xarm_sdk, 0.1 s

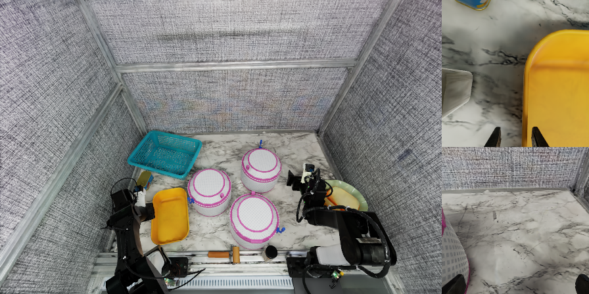R 381 -322 118, 96 -6 -27, -6 -100 1, 91. L 208 396 82, 46 1 -89, 22 -97 10, 25. Camera -104 47 903, 64 2 -77, 0 -100 -2
right.set_servo_cartesian([380.9, -322.4, 118.4, 178.6, -74.4, -2.2])
right.set_gripper_position(850)
left.set_servo_cartesian([208.4, 395.9, 81.8, 173.8, -26.9, 15.4])
left.set_gripper_position(238)

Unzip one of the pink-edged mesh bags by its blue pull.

right.set_servo_cartesian([379.1, -318.4, 116.4, 172.2, -72.5, 5.8])
right.set_gripper_position(812)
left.set_servo_cartesian([206.6, 390.3, 128.9, 174.0, -28.9, 13.8])
left.set_gripper_position(242)
